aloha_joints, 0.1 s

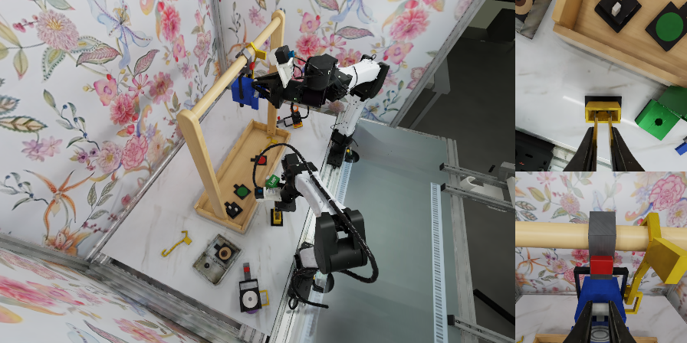R joints 62 88 98 -12 63 0, 317 -27 491, 100 -2 -2, -2 -100 4, 18. L joints -56 79 54 -62 -18 -78, 167 145 106, 29 14 -95, 37 -93 -2, 20. Camera 92 508 883, 22 -52 -83, -92 -38 -1
[-0.985, 1.370, 0.937, -1.090, -0.310, -1.358, 0.22, 1.085, 1.541, 1.718, -0.216, 1.108, 0.000, 0.19]

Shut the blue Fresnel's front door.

[-0.985, 1.370, 0.937, -1.090, -0.310, -1.358, 0.19, 1.083, 1.537, 1.703, -0.175, 1.111, -0.014, 0.13]
